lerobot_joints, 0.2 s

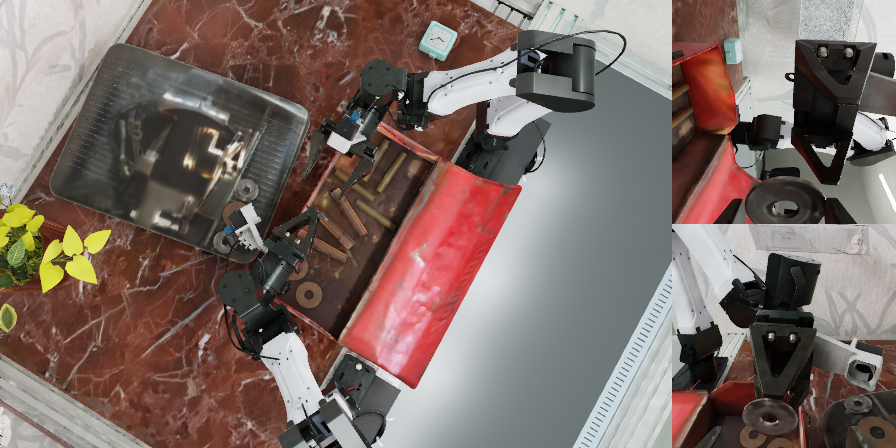R joints 27 79 27 50 -63 0, 217 -30 232, 1 100 0, 100 -1 -1, 66. L joints -26 80 28 39 68 -81, 208 31 201, -8 -99 -8, 4 -8 100, 43. Camera 102 123 1292, 6 -10 -99, -86 -51 0
{"right_j1.pos": 26.6, "right_j2.pos": 78.5, "right_j3.pos": 27.4, "right_j4.pos": 50.1, "right_j5.pos": -63.0, "right_j6.pos": -0.4, "right_grip.pos": 70, "left_j1.pos": -25.8, "left_j2.pos": 79.8, "left_j3.pos": 28.3, "left_j4.pos": 39.0, "left_j5.pos": 67.8, "left_j6.pos": -80.7, "left_grip.pos": 46}

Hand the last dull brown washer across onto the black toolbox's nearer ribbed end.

{"right_j1.pos": 26.6, "right_j2.pos": 78.5, "right_j3.pos": 27.4, "right_j4.pos": 50.1, "right_j5.pos": -63.0, "right_j6.pos": -0.4, "right_grip.pos": 70, "left_j1.pos": -27.5, "left_j2.pos": 79.7, "left_j3.pos": 28.0, "left_j4.pos": 50.5, "left_j5.pos": 61.9, "left_j6.pos": -89.3, "left_grip.pos": 33}
